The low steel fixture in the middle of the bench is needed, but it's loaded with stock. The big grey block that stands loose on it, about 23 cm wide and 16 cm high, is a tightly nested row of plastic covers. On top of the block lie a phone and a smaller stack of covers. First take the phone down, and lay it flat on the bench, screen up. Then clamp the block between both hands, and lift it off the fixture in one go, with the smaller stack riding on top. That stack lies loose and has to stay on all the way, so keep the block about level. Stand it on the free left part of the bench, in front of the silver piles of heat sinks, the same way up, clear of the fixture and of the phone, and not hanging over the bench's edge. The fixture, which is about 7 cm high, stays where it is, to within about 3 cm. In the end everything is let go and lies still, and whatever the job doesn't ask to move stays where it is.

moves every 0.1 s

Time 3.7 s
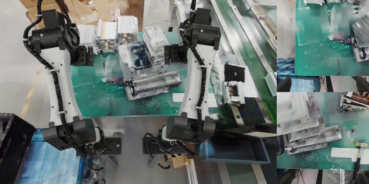C561 R546636364499588547600499505094 L443634363498586551600501502094

R493502499503499501500
R485504497506497501500
R472506494511495502500
R462502493518494503500
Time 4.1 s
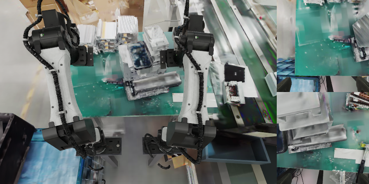C561 R540641362495587548599499511094 L443634363498586551600501502094

R473496497517497503500
R473495501518498504500
R471496505520499504500
R475499504515499504500
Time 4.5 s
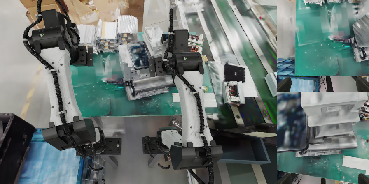C561 R529644360489580559598499520094 L443634363498586551600501502094

R475495503517499504500
R479492506518501505500
R476496503517499504500
R485492505513501504500
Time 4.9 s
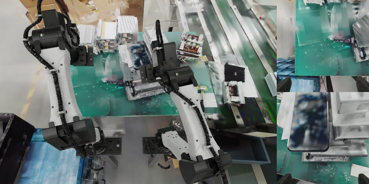C561 R521647359484573567597498525094 L443634363498586551600501502094

R489489507513503504500
R489490507512503504500
R487493503511501504500
R490491503510502504500
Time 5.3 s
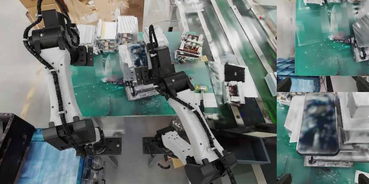C561 R517648359483568572596497527094 L443634363498586551600501502094

R493490504510502504500
R493491504509502504500
R493492503509502504500
R492492503509502504500
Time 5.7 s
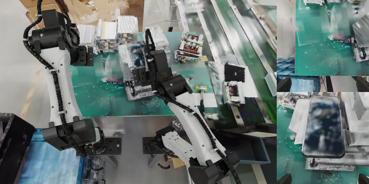C561 R514649360481564575596496528094 L443634363498586551600501502094

R494491503508502504500
R498489504507503504500
R500488504506503504500
R500490503505502504500
